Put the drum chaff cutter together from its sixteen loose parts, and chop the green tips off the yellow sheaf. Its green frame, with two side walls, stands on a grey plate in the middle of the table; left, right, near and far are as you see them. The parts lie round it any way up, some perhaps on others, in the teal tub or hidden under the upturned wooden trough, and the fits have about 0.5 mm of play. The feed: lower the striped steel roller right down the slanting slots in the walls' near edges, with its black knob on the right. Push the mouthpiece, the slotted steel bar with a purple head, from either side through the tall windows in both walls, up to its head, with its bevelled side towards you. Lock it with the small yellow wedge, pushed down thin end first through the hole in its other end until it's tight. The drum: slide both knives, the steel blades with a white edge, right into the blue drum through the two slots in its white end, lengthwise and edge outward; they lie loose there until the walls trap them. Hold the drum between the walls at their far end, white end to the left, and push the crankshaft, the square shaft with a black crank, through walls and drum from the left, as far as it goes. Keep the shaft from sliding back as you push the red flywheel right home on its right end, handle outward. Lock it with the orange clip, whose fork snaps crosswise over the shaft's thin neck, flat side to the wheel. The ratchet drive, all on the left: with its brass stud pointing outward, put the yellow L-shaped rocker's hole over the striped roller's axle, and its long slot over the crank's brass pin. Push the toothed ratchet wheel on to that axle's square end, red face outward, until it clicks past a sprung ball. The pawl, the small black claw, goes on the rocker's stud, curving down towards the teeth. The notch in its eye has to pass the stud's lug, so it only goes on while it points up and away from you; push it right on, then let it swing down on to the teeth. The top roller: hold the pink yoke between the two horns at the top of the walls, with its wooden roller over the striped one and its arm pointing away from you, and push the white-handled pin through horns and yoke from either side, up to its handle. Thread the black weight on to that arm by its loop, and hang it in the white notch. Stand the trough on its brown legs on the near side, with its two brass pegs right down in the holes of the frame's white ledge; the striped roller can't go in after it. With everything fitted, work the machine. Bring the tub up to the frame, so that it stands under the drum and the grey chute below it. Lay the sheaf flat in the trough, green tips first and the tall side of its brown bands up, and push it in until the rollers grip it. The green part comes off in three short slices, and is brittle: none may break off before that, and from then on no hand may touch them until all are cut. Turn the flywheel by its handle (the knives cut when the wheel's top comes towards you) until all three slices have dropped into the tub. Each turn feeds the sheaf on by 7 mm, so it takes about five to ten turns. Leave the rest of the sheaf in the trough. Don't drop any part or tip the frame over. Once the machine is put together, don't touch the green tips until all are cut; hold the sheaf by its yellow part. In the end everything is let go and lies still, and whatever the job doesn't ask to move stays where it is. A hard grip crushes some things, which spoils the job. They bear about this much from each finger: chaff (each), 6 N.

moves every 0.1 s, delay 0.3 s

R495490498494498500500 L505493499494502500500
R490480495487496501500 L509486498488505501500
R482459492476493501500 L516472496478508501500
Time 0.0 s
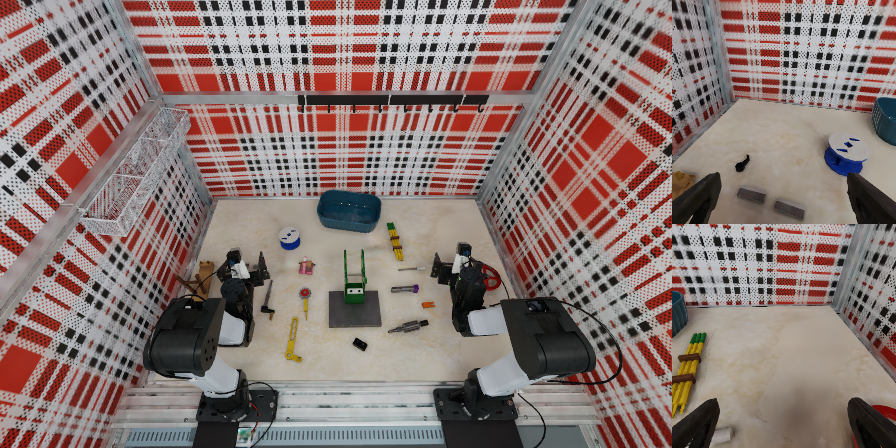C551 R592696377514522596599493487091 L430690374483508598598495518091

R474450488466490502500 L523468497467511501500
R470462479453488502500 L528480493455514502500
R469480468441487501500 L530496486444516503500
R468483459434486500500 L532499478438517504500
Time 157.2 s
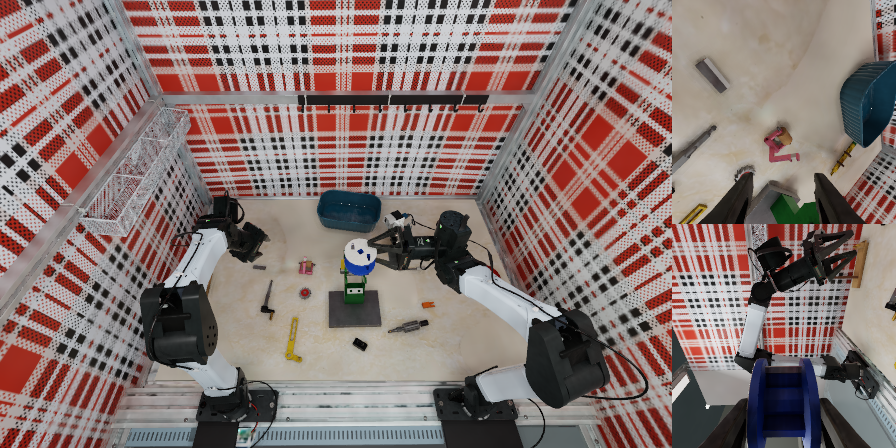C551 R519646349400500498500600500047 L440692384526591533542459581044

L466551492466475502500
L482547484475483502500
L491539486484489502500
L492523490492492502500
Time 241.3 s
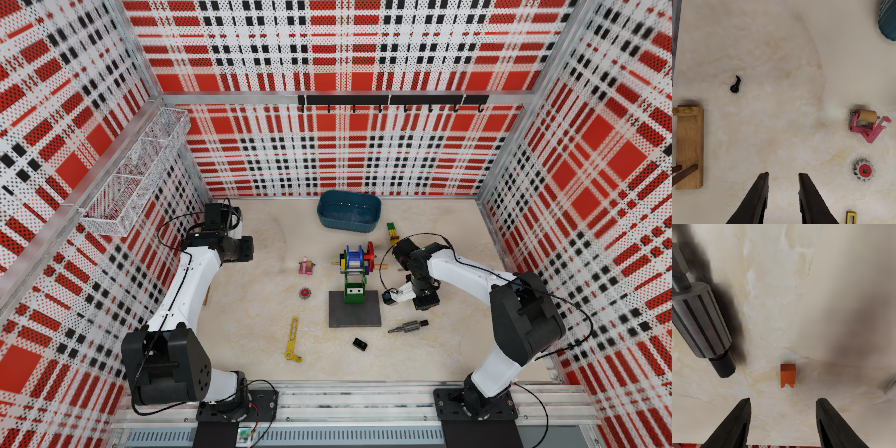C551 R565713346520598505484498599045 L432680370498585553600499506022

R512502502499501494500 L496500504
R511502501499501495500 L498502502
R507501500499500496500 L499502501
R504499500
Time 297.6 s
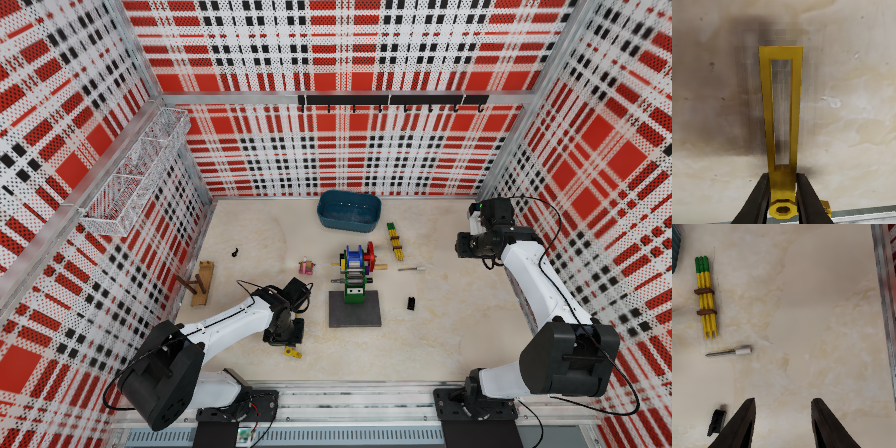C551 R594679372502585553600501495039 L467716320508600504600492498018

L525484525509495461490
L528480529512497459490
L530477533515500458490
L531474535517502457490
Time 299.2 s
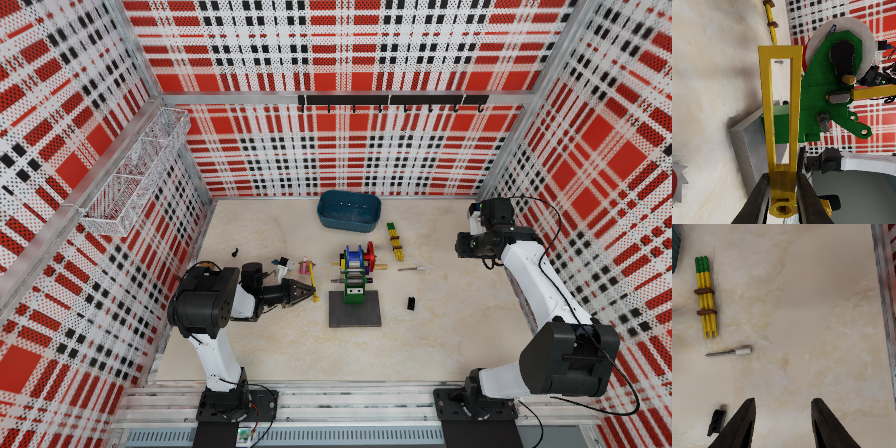C551 R594679372502585553600501495039 L485705358597513519517404477018

L514480490514509497490
L509488492508506498490
L505492495506504499490
L505494496505504499490
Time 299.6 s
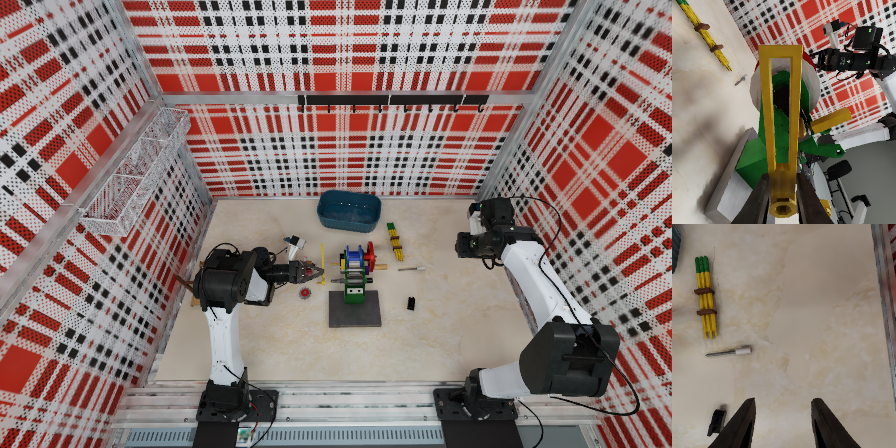C551 R594679372502585553600501495039 L492697364600500504503412452018

L505495496504503500490
L505496497504503500490
L504496498504503500490
L502496499503502500490
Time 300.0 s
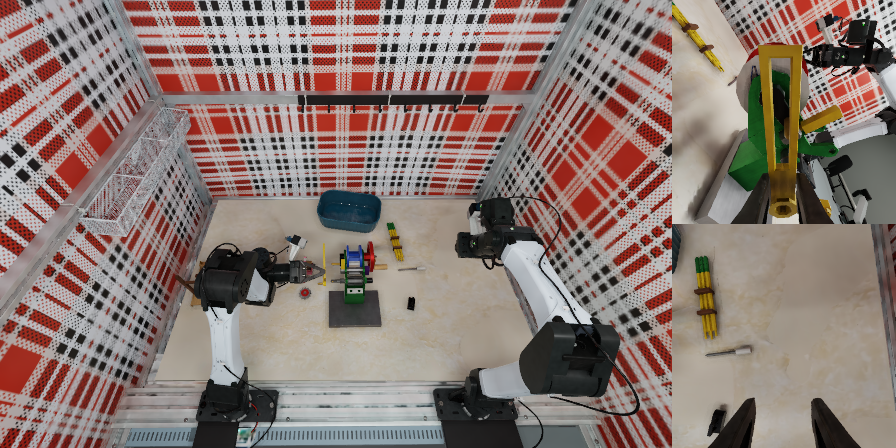C551 R594679372502585553600501495039 L492696363600500503502413451018

L501496500
L500497500
L500498501
L500497501
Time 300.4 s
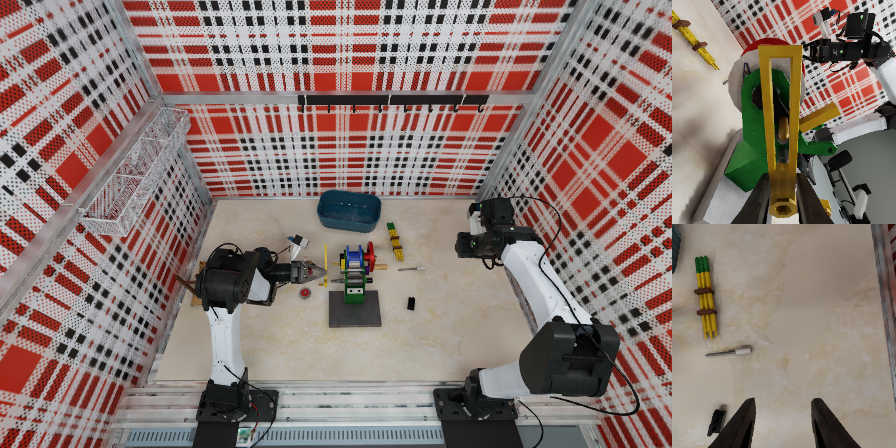C551 R594679372502585553600501495039 L493696362600500501500414449018

L500497501
L500497500
L500497500
hold
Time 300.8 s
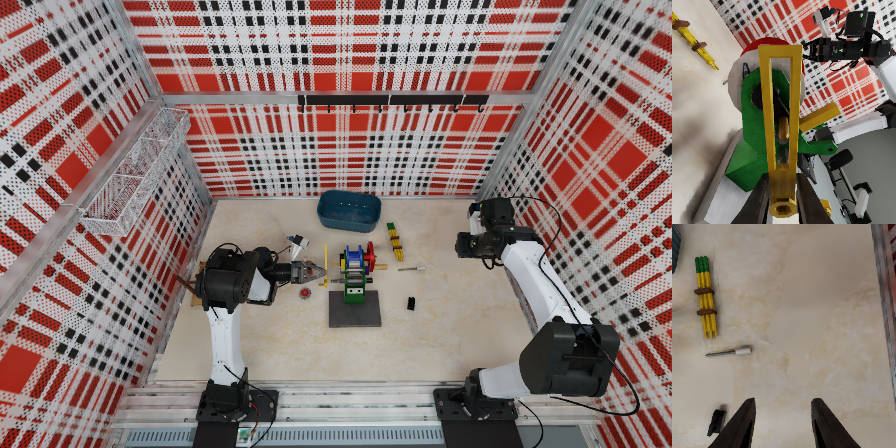C551 R594679372502585553600501495039 L493696362600500501500414449018

hold
hold
hold
L496502499496496502490
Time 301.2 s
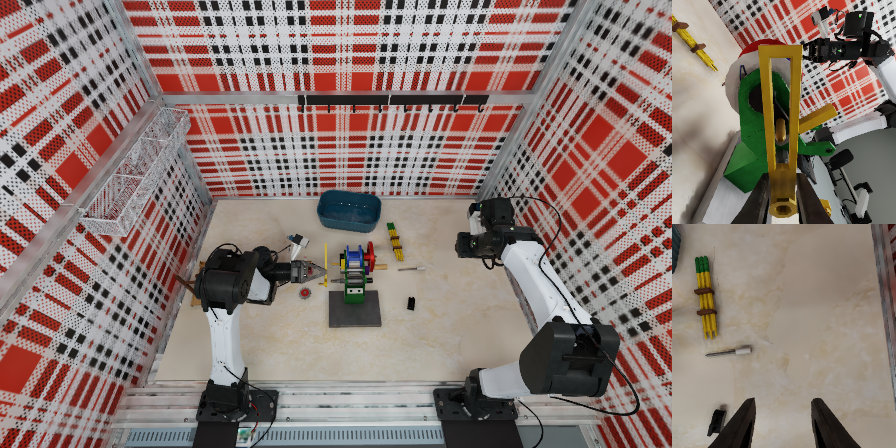C551 R594679372502585553600501495039 L493695362600500501500414448018

L491504498492492505490
L484508494485484509490
L478516493478478513490
L473525493472474515490
L471532493469472517490
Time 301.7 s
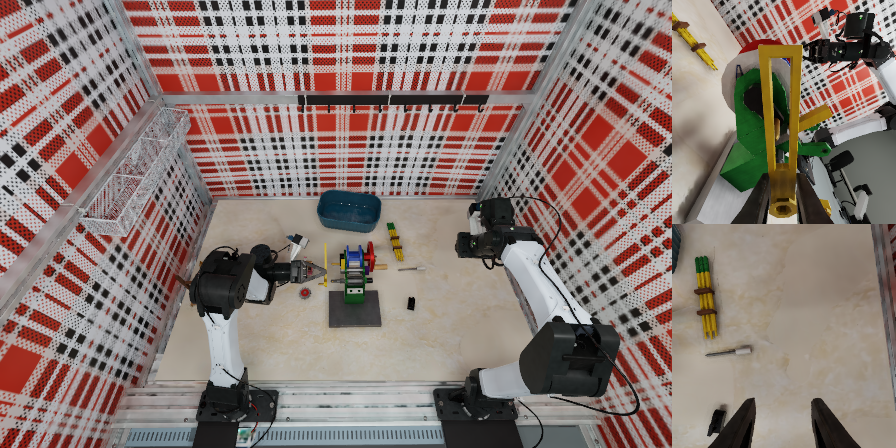C551 R594679372502585553600501495039 L491692361600504508507412452018

L471535492467472518490
L470535490466471518490
L469534489466471518490
L469535487465471518490
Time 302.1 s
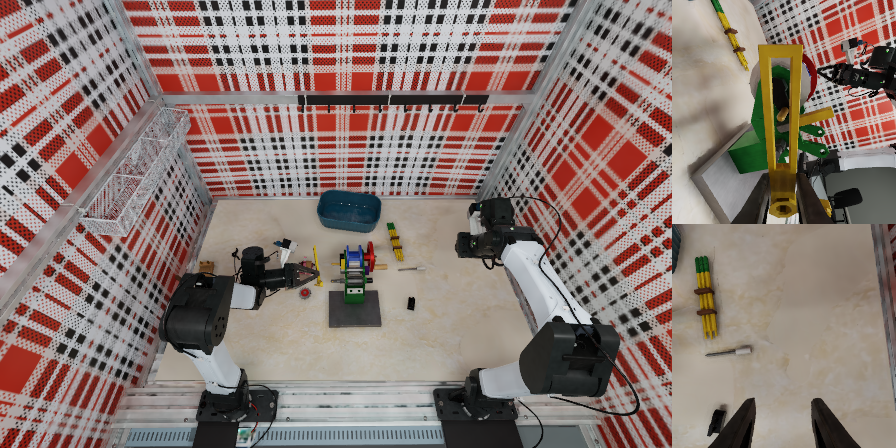C551 R594679372502585553600501495039 L484695358593523529530407477018

L468535486464470517490
L467536485463469517490
L467535483463469517490
L468533483463469517490
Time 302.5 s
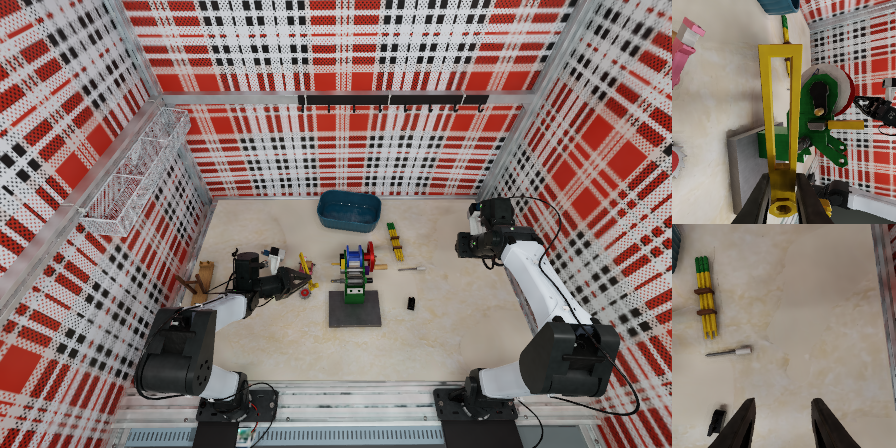C551 R594679372502585553600501495039 L477698356577546544547412510017

L468528484465469517490
L467524485467468517490
L465524484467468518490
L465524482467468518490
